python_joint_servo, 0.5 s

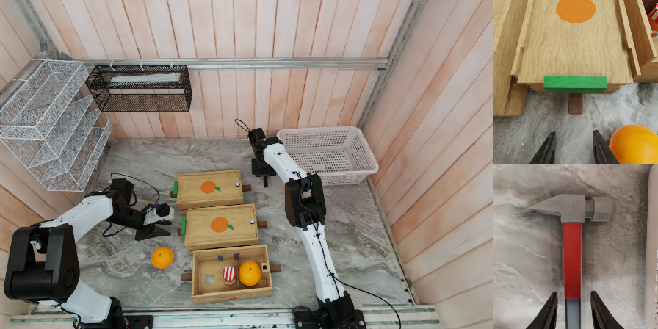R joints 19 147 133 -62 11 18, 534 -154 25, 29 -9 -95, -2 -100 9, 34. L joints 1 91 54 -49 45 86, 271 189 80, 4 -71 -71, -100 -7 1, 33. Camera -119 -62 882, 63 -1 -77, -2 -100 0
right.servo_j([0.336, 2.574, 2.330, -1.075, 0.187, 0.313])
right.gripper.move(0.034)
left.servo_j([0.016, 1.597, 0.943, -0.858, 0.793, 1.496])
left.gripper.move(0.033)

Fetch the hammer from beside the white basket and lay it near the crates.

right.servo_j([0.335, 2.566, 2.269, -1.009, 0.187, 0.313])
left.gripper.move(0.034)
